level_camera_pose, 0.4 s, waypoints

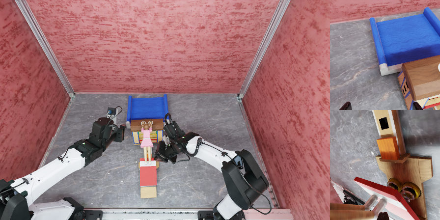R -38 797 362, -64 77 -1, 75 62 -22, 0. L -220 704 483, 13 52 84, 99 2 -17, 61. Camera 893, 0 77 64, 100 0 0
R490699341436577499575562478000 L445676371513552584599502483061

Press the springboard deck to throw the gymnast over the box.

R490701339437578498576561478000 L447675372517551584598500481062
